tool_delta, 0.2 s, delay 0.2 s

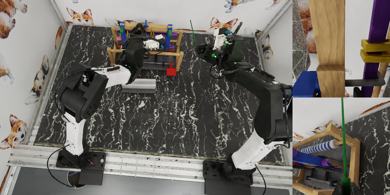R 248 653 531, -46 47 76, 78 62 10, 11. L -26 590 592, 6 0 100, 0 100 0, 33. Camera 801, 1 92 40, 100 -1 0

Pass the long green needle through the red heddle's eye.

R500500500500500500489 L498500485497499502501
